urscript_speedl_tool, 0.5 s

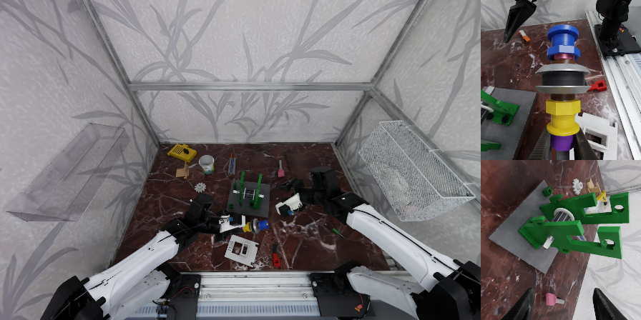R 165 613 337, -67 61 43, -35 -77 54, 59. L 5 650 213, 88 48 7, 2 12 -99, 22. Camera 800, 0 77 64, 100 0 0

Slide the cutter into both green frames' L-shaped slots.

speedl(in_tool([-0.001, 0.000, 0.000, 0.00, 0.00, 0.01]), a=5) # right
rq_move(93) # right
speedl(in_tool([-0.014, -0.067, -0.012, 0.29, -0.24, 0.42]), a=5) # left
rq_move(225) # left
